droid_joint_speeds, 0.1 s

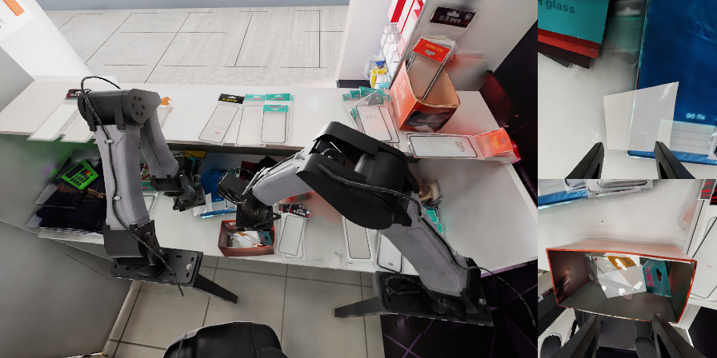R joints 68 137 82 -24 -2 60, 156 110 -194, 2 19 -98, 14 -97 -18, 50. L joints 7 140 35 28 -3 -16, 260 357 -288, 20 9 -98, 39 -92 0, 48. Camera -83 -8 474, 52 11 -84, 12 -99 -6

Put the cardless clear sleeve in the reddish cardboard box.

[0.00, 0.00, 0.00, 0.00, 0.00, 0.00, 0.46, -0.09, 0.02, 0.00, 0.05, -0.01, -0.04, 0.48]
